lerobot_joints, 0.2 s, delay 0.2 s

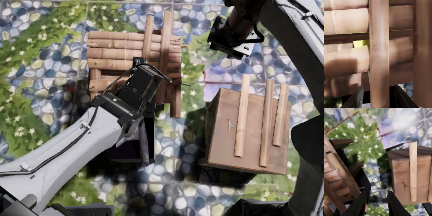R joints 21 128 126 -82 3 43, 426 -123 405, 10 0 -100, -39 -92 -3, 34. L joints -34 96 54 -23 -12 -25, 329 103 319, 46 -6 -89, -12 -99 0, 48. Camera 120 51 943, 28 -2 -96, -2 -100 1
{"right_j1.pos": 20.9, "right_j2.pos": 127.9, "right_j3.pos": 126.2, "right_j4.pos": -82.4, "right_j5.pos": 2.8, "right_j6.pos": 43.2, "right_grip.pos": 37, "left_j1.pos": -34.4, "left_j2.pos": 95.6, "left_j3.pos": 54.4, "left_j4.pos": -23.0, "left_j5.pos": -11.7, "left_j6.pos": -24.8, "left_grip.pos": 52}

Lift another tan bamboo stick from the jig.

{"right_j1.pos": 20.8, "right_j2.pos": 127.9, "right_j3.pos": 127.5, "right_j4.pos": -85.3, "right_j5.pos": 5.0, "right_j6.pos": 44.5, "right_grip.pos": 36, "left_j1.pos": -34.4, "left_j2.pos": 95.6, "left_j3.pos": 54.4, "left_j4.pos": -23.0, "left_j5.pos": -11.7, "left_j6.pos": -24.8, "left_grip.pos": 51}
